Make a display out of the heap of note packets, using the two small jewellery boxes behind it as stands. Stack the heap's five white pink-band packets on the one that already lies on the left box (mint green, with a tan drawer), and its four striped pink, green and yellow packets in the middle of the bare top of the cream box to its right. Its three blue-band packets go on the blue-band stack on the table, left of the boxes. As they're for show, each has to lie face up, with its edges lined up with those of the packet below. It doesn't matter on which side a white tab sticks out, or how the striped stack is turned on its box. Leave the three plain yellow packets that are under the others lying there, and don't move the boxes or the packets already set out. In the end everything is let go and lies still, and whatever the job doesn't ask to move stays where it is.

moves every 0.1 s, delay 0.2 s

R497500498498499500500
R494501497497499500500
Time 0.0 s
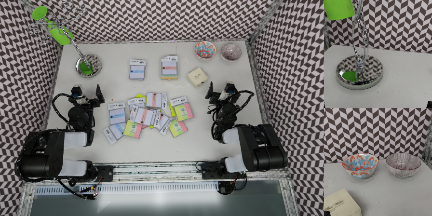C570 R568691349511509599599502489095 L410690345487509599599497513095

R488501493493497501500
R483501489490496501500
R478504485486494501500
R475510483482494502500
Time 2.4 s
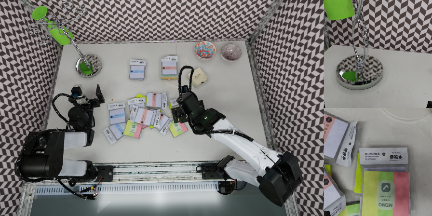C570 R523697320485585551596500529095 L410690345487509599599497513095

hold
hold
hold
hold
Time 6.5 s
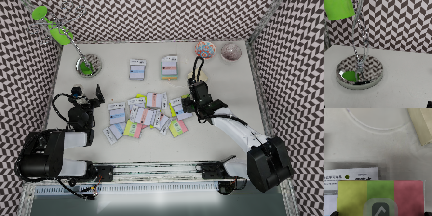C570 R535706336486585551596499528076 L410690345487509599599497513095

R518493545501472502490
R508489532502476502490
R503489523502480502490
R496491511502486502490
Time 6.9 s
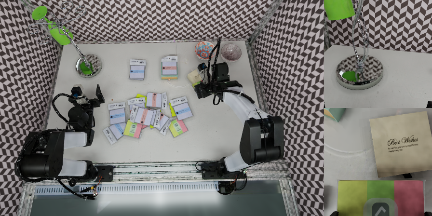C570 R548707352480587545590499543076 L410690345487509599599497513095

R493493504501490503490
R493494501500494503490
R494494502500496503490
R495494503500498502490
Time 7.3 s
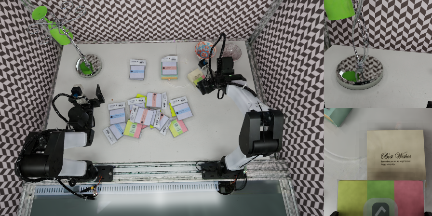C570 R550706358473586543583498556076 L410690345487509599599497513095

R496493504
R497493504
R497496502
R498499500
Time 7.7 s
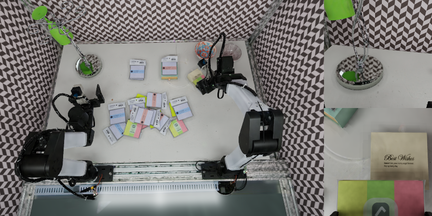C570 R549706358471586543582499557076 L410690345487509599599497513095

hold
hold
hold
hold
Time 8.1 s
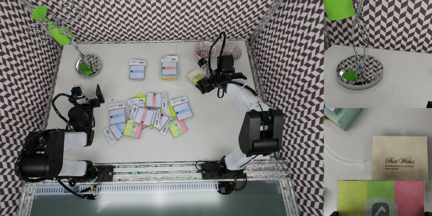C570 R548704358470585542582500558076 L410690345487509599599497513095

hold
R499500507
R498501514
R495504526
R493506534
R493512535
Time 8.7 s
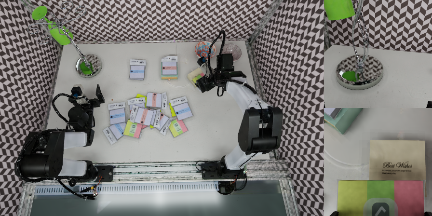C570 R548705361470585543582500558076 L410690345487509599599497513095

R494516532
R495519519
R496519511
R498514505
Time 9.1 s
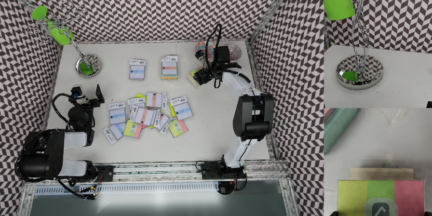C570 R546709372470586542581500558076 L410690345487509599599497513095

R498511504
R498509502
R498509500
R499509497
